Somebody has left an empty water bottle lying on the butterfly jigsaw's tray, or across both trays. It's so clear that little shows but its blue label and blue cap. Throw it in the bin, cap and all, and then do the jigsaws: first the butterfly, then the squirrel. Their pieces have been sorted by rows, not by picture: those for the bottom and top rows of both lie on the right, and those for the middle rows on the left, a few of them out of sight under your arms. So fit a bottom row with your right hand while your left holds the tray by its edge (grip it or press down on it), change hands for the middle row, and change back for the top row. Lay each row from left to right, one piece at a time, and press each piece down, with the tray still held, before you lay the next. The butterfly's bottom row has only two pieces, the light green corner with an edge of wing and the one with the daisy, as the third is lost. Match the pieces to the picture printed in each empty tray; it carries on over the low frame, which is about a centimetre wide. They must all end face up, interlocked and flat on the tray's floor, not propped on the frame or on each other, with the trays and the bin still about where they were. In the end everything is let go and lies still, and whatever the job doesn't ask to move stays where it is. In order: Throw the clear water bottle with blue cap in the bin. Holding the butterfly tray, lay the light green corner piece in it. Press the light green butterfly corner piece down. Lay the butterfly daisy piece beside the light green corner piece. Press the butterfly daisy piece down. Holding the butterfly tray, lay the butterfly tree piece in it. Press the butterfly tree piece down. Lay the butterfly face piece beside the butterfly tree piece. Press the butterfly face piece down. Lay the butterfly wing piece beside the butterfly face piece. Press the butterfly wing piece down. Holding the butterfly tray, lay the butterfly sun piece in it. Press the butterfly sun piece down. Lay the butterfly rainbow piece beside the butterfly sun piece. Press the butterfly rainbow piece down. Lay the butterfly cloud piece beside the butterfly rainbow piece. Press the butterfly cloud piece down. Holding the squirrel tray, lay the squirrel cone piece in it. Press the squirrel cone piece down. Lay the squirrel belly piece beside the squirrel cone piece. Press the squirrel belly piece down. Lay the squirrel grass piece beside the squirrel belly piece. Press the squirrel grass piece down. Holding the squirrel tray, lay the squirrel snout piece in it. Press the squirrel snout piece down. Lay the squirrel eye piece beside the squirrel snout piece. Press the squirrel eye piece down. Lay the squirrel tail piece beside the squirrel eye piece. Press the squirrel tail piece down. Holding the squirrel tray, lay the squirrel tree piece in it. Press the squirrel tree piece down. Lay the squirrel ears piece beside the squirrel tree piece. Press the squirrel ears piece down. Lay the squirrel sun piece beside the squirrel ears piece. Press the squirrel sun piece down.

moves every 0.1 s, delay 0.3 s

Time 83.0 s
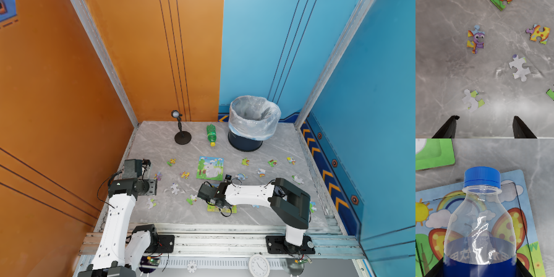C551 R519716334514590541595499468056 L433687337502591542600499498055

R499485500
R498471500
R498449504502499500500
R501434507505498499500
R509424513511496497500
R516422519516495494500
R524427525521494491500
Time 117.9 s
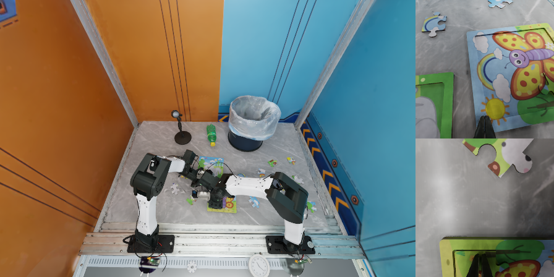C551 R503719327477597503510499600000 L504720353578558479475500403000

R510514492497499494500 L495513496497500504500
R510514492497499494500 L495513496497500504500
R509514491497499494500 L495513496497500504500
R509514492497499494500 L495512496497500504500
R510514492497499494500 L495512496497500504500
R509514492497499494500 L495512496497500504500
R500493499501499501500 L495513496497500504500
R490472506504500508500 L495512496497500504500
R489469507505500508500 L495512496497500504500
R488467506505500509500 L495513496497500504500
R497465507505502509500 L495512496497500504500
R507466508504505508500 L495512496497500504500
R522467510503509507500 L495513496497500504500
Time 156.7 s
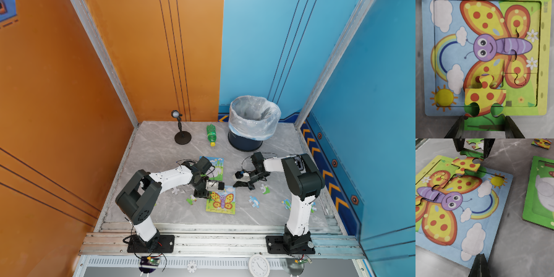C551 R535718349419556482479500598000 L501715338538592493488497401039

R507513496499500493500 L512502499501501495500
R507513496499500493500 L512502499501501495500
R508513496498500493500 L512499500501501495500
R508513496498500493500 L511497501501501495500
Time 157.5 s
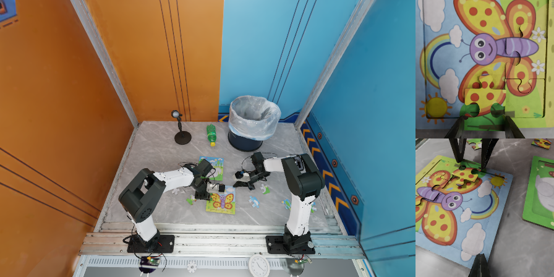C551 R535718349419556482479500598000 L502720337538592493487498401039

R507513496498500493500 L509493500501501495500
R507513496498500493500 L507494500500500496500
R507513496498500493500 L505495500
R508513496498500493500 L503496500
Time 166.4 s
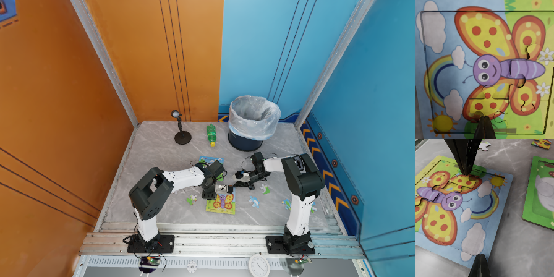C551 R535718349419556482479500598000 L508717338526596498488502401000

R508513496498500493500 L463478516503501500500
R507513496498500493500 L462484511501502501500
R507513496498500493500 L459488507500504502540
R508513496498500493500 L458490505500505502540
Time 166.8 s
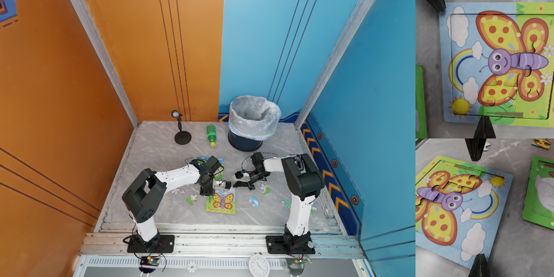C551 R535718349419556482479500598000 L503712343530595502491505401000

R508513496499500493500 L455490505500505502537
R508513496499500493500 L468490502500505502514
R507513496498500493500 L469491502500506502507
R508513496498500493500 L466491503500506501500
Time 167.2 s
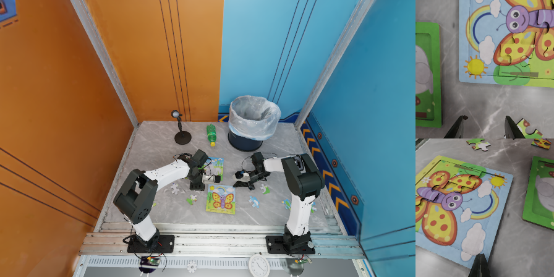C551 R535718349419556482479500598000 L490711348528596502493504400046

R508513496499500493500 L460491505500505501500
R507513496498500493500 L467490504501504501500
R508513496498500493500 L469491502500505501500
R508513496499500493500 L467491503500506501500
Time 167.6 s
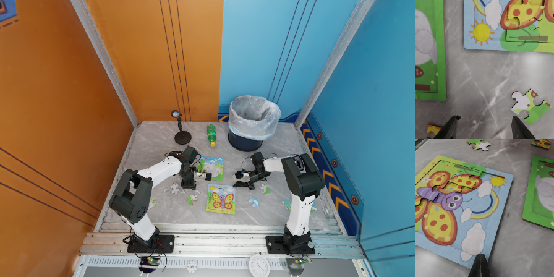C551 R535718349419556482479500598000 L479710351527596501493503400052

R507513496499500493500 L461492506500505501500
R508513496498500493500 L469491505500504501500
R508513496498500493500 L471492506500505501500
R508513496499500493500 L469493508500506500500
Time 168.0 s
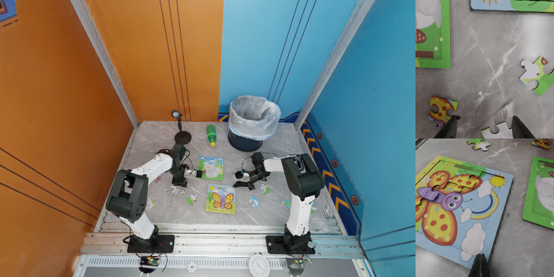C551 R535718349419556482479500598000 L467710354526597500493502400052

R508513496498500493500 L462495510499506500500
R508513496499500493500 L470496507499505501500
R507513496498500493500 L472497505499506501500
R508513496498500493500 L470497505498506500500
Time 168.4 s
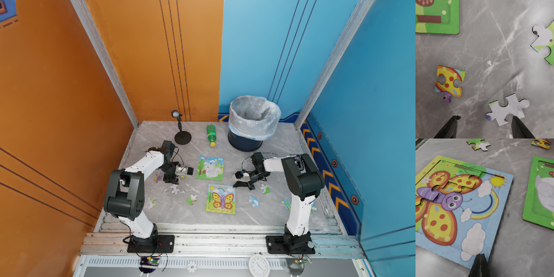C551 R535718349419556482479500598000 L456710358526597501493503400052

R508513496498500493500 L462498508498505500500
R508513496498500493500 L469498506498504500500
R508513496498500493500 L471498504498505500500
R507513496498500493500 L470499504498505500500
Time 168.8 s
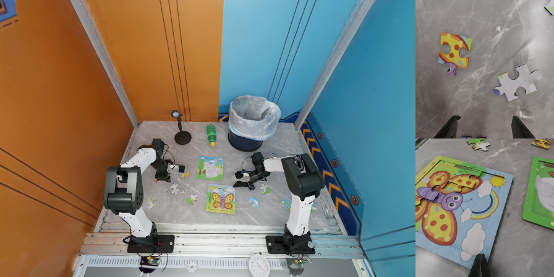C551 R535718349419556482479500598000 L448711361525597500492502400052

R508513496499500493500 L464500507497505500500
R508513496498500493500 L470499504498504500500
R508513496498500493500 L475499502497505500500
R508513496498500493500 L480499499497505500500
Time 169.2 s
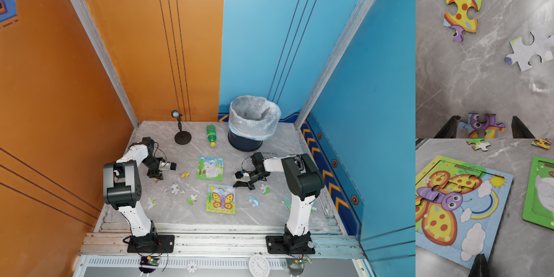C551 R535718349419556482479500598000 L435712366525597500493502400052

R508513496499500493500 L480500500497504501500
R508513496499500493500 L483500498497503501500
R508513496498500493500 L490502495497503501500
R508513496498500493500 L495504495497504501500
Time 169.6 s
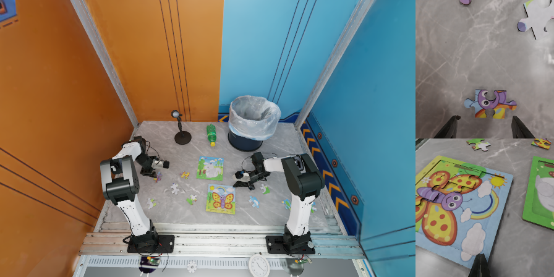C551 R535718349419556482479500598000 L428714369526597500492502400052

R508513496498500493500 L498506495497503501500
R507513496498500493500 L497508495497503501500
R508513496499500493500 L497506495498502501500
R508513496499500493500 L498507493497502501500
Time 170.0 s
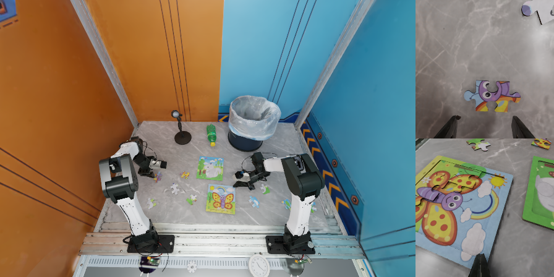C551 R535718349419556482479500598000 L426716369526597499491502400052

R507513496498500493500 L498508492497502501500
R508513496498500493500 L498510492497502501500
R508513496498500493500 L498508492497502501500
R508513496499500493500 L498505492497502501500
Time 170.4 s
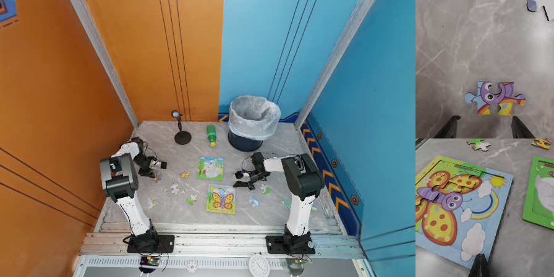C551 R535718349419556482479500598000 L425717370526597500491502400052

R508513496499500493500 L498502493497502501500
R508513496498500493500 L498501492497502501500
R508513496498500493500 L498501492496502501500
R507513496499500493500 L498501492496502501500
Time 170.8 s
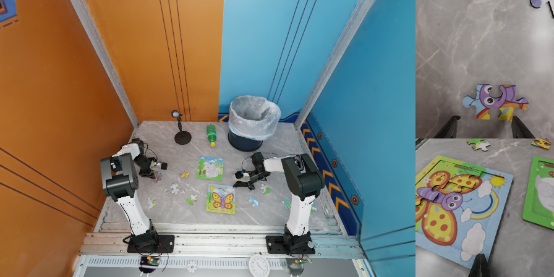C551 R535718349419556482479500598000 L425719370526597500491503400052

R507513496498500493500 L498501492496501501500
R508513496499500493500 L498500493497501501500
R508513496499500493500 L499500495
R508513496499500493500 L499499497
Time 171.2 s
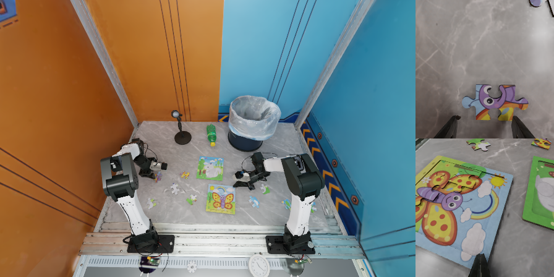C551 R535718349419556482479500598000 L425719369526597499490502401052

R508513496498500493500 L500499498
R508513496498500493500
R508513496498500493500
R507513496499500493500
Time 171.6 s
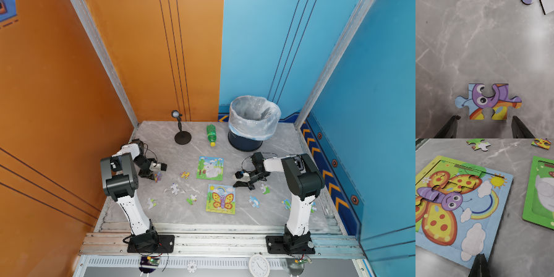C551 R535718349419556482479500598000 L425719368525597497489499401052

R507513496499500493500
R508513496498500493500 L500502499
R508513496498500493500 L500505498499500499500
R508513496499500493500 L500506498
R507513496499500493500 L500507499
R508513496499500493500 L500508500
R508513496498500492500 L500508500
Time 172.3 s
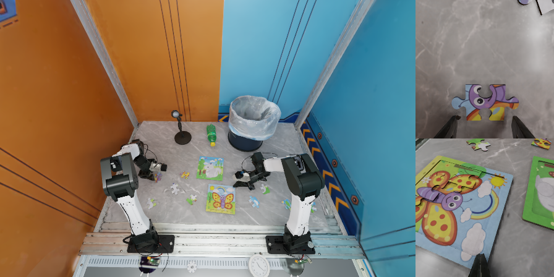C551 R535718349419556482479500598000 L425720367525597496489499401052

R507513496498500493500 L500508501
R508513496498500493500 L500507501
R508513496499500493500 L500506502
R508513496499500492500 L500505502
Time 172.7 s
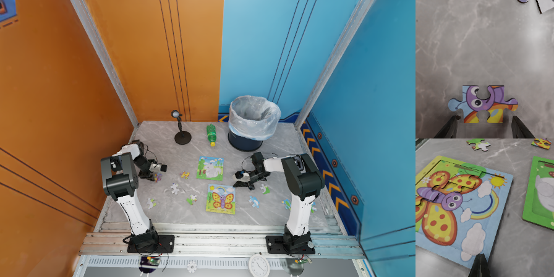C551 R535718349419556482479500598000 L425721367525597495489498401052

R508513496498500492500 L500505502
R508513496498500492500 L500504502
R508513496499500493500 L500504502
R508513496499500493500 L500504501
R508513496499500493500 L500502501
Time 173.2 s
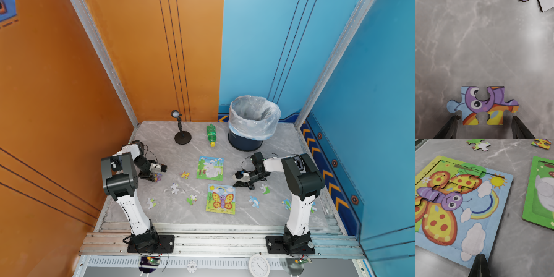C551 R535718349419556482479500598000 L425721367525597495489498401052

R508513496498500492500
R508513496499500493500
R508513496498500493500
R508513496498500492500
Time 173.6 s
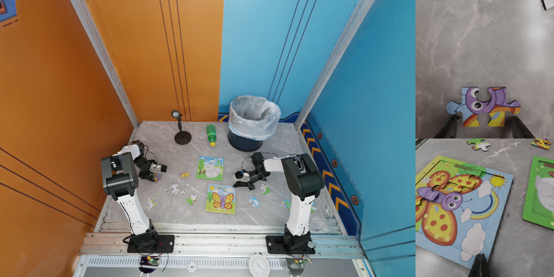C551 R535718349419556482479500598000 L425722367526597495489498401052

R508513496498500492500
R508513496498500493500
R508513496499500493500
R508513496499500492500 L500501500501499501495
R507513496498500493500 L500501500501499501495
R508513496498500493500 L500501500500500501494
R508513496499500493500 L500501499499500501494
R508513496499500492500 L500501499499500501494
R508513496498500493500 L500501499499500501494
R508513496498500493500 L500501499499500501494
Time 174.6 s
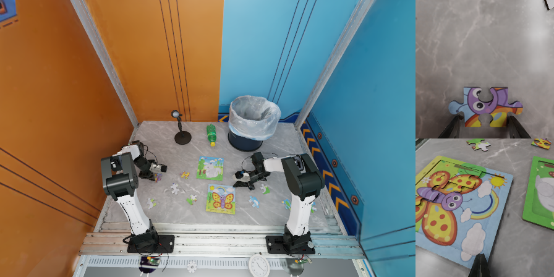C551 R535718349419556482479500598000 L425722367526597497489499401044

R507513496499500492500 L500501499499500501495
R508513496498500492500
R508513496499500493500
R508513496499500493500
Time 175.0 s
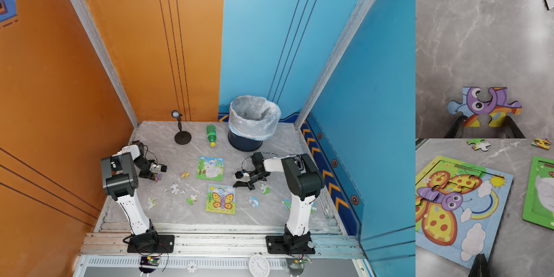C551 R535718349419556482479500598000 L425722367526597497489499401039

R508513496499500493500 L499492499502499501507
R508513496498500492500 L499483499505499502500
R507513496498500493500 L499472499504500502500
R508513496499500493500 L500462499503500502500
R508513496499500493500 L509461499503500501500
R508513496498500492500 L517462498503500501500
R508513496498500492500 L530465493
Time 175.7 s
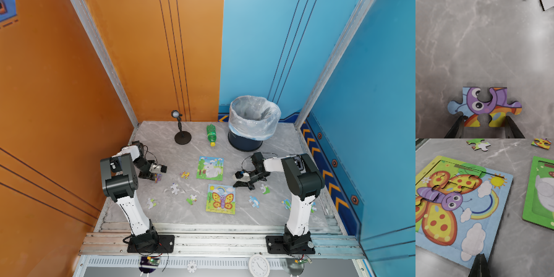C551 R535718349419556482479500598000 L425720366525597497489500401039

R508513496498500493500 L539470489
R508513496499500493500 L535475486
R508513496498500492500 L535479486
R508513496499500492500 L536481486500497499500
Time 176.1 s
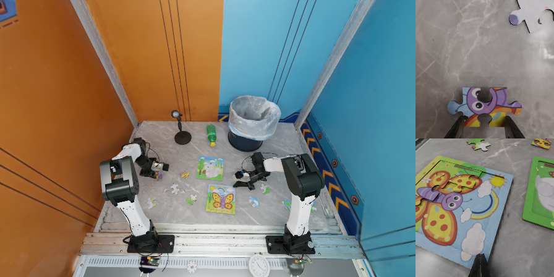C551 R535718349419556482479500598000 L432714365523597499487502401039

R508513496498500493500 L539482487501498498500
R508513496499500493500 L541482488502498498500
R508513496498500492500 L542482489503497498500
R508513496499500492500 L541483491503497498500
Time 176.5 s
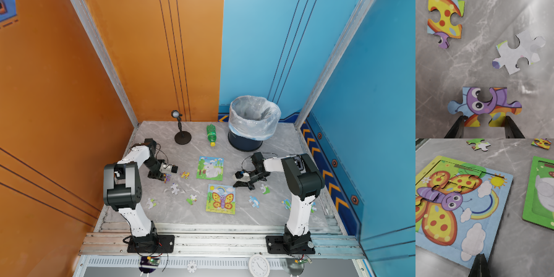C551 R535718349419556482479500598000 L444712360523597496486499401039

R508513496498500493500 L543484492503497498500
R508513496499500493500 L543485492503496498500
R508513496499500493500 L542486491503496498500
R508513496498500492500 L542486491503496497500
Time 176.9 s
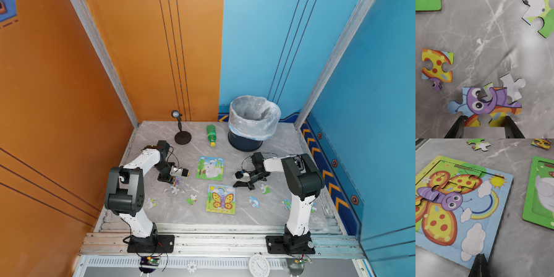C551 R535718349419556482479500598000 L457711355523597495484498401039

R508513496498500492500 L541487493504495497500
R508513496499500493500 L541488493504495497500
R508513496499500493500 L542488493504496497500
R508513496498500492500 L543488494504496497500
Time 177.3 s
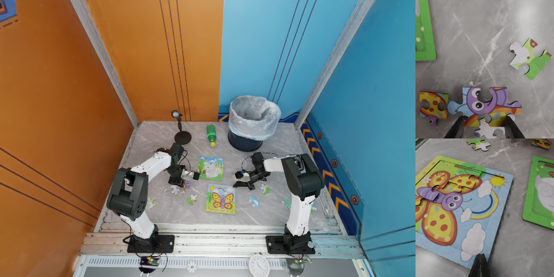C551 R535718349419556482479500598000 L471711350522597493484497401039

R508513496498500492500 L542489494503496497500
R508513496499500493500 L543490495503496497500
R508513496499500493500 L544492496503496497500
R508513496498500492500 L545492498503496497500
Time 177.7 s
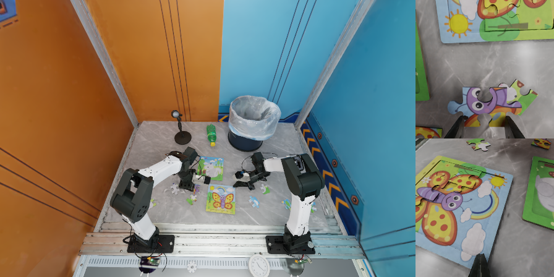C551 R535718349419556482479500598000 L484711344522597493483497401039

R508513496498500492500 L547492500504496496500
R508513496499500493500 L548492501504496496500
R508513496499500492500 L547492501504496496500
R508513496498500492500 L535490504504496496500
